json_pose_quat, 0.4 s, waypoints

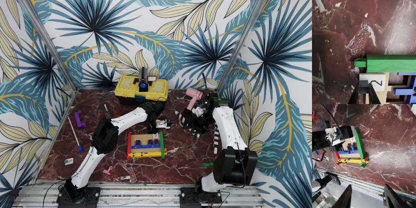R 272 -244 204, 4 49 -87, -16 -86 -49, 47. L 349 -71 29, 0 -20 -98, -100 -7 2, 13. Camera -109 -63 898, 62 -1 -79, 0 -100 2
{"right": {"position": [0.272, -0.244, 0.204], "rotation": [0.253, -0.964, 0.085, 0.000], "gripper": 0.047}, "left": {"position": [0.349, -0.071, 0.029], "rotation": [0.076, 0.728, -0.678, 0.068], "gripper": 0.013}}

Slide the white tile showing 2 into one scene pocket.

{"right": {"position": [0.273, -0.244, 0.204], "rotation": [0.253, -0.964, 0.084, -0.003], "gripper": 0.048}, "left": {"position": [0.347, -0.073, 0.032], "rotation": [0.078, 0.729, -0.677, 0.071], "gripper": 0.000}}
